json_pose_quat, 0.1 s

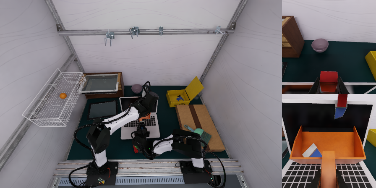R 256 50 122, 99 3 -10, 3 -100 0, 21. L 422 16 252, 92 3 -39, 2 -100 -1, 27. Camera -134 52 890, 66 0 -75, -1 -100 0
{"right": {"position": [0.256, 0.050, 0.122], "rotation": [0.010, -0.743, -0.012, -0.669], "gripper": 0.021}, "left": {"position": [0.422, 0.016, 0.252], "rotation": [0.010, -0.833, -0.008, -0.553], "gripper": 0.027}}

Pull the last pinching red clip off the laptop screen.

{"right": {"gripper": 0.000}, "left": {"position": [0.422, 0.016, 0.255], "gripper": 0.000}}
